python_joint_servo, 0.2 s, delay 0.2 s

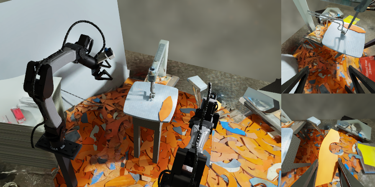R joints -2 52 31 -14 2 0, 305 -326 58, 82 -7 -57, -6 -100 3, 46. L joints -1 87 74 -47 41 46, 358 190 116, 38 -66 -65, -87 -50 1, 93. Camera -572 -317 1003, 67 24 -70, 35 -94 1
right.servo_j([-0.035, 0.901, 0.543, -0.251, 0.043, -0.005])
right.gripper.move(0.046)
left.servo_j([-0.026, 1.510, 1.296, -0.812, 0.708, 0.811])
left.gripper.move(0.093)

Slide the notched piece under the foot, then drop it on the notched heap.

right.servo_j([-0.185, 1.125, 0.597, 0.005, -0.038, -0.055])
right.gripper.move(0.000)
